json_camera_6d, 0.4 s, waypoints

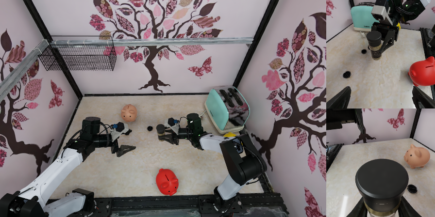R -7 132 845, -96 6 28, 14 -75 65, 43. L -150 144 756, 87 4 49, 31 73 -61, 91. Camera 889, 0 -65 -76
{"right": {"position": [-0.007, 0.132, 0.845], "rotation": [-0.245, -0.664, -0.706, 0.140, -0.745, 0.652], "gripper": 0.043}, "left": {"position": [-0.150, 0.144, 0.756], "rotation": [0.385, -0.686, -0.617, 0.310, 0.726, -0.613], "gripper": 0.091}}

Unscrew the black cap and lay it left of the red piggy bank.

{"right": {"position": [-0.041, 0.188, 0.787], "rotation": [-0.206, -0.594, -0.777, -0.256, -0.734, 0.629], "gripper": 0.000}, "left": {"position": [-0.087, 0.146, 0.749], "rotation": [0.398, -0.550, -0.734, -0.178, 0.738, -0.650], "gripper": 0.090}}
